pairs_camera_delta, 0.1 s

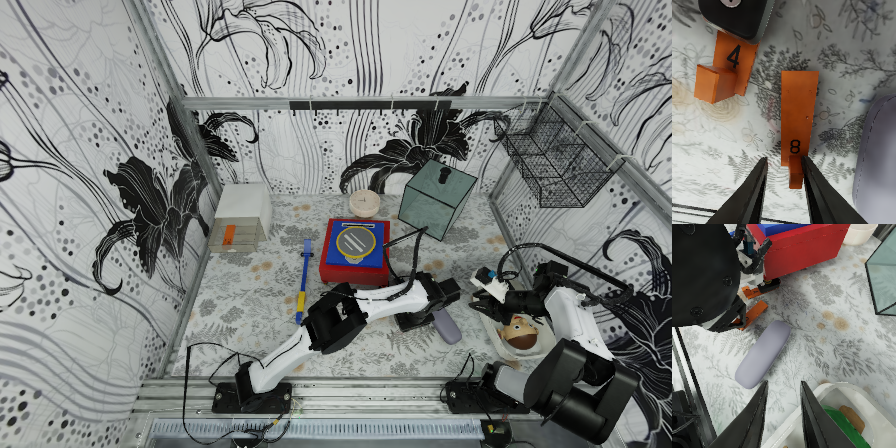R 391 213 814, -55 18 82, 56 -64 52, 36. L 215 300 883, -1 58 82, 96 -22 17, 33. Camera 901, -1 -63 -77

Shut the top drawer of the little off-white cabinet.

R: position x=+0 y=+0 z=+0 grip=-1 | L: position x=+2 y=-3 z=-3 rotation rx=+0.3 ry=+0.6 rz=-0.5 grip=+1
